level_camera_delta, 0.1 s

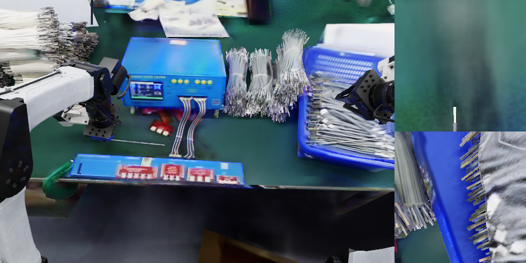R 361 509 380, -25 83 50, 74 50 -46, 28. L -236 675 370, -17 99 1, 10 0 99, 20. Camera 698, 3 87 50, 100 -3 0

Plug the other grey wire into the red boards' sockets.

R495495504505507497501 L499509496499500500500
